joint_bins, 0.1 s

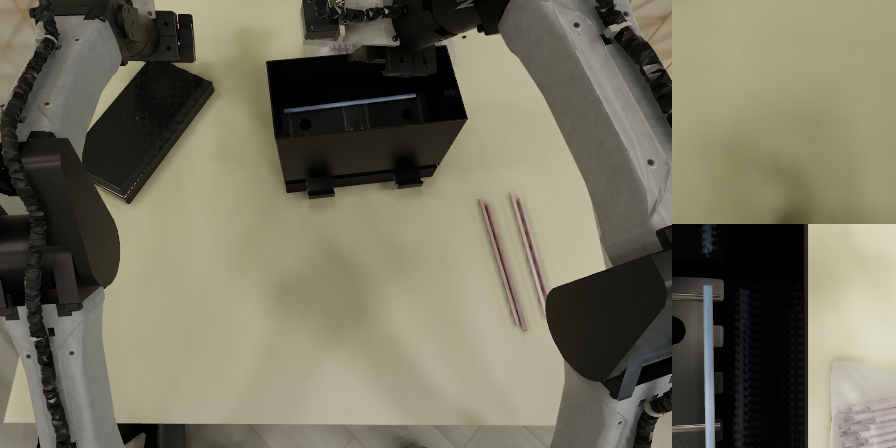R joints 16 125 129 -62 -24 -82, 497 -22 220, 36 52 -78, 87 11 48, 23. L joints 3 146 129 -34 0 2, 641 264 67, 63 2 -78, 2 -100 -2, 91. Camera 111 28 641, 37 -5 -93, -3 -100 4

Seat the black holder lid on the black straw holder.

128 128 128 128 128 128 63 128 135 141 124 128 127 249
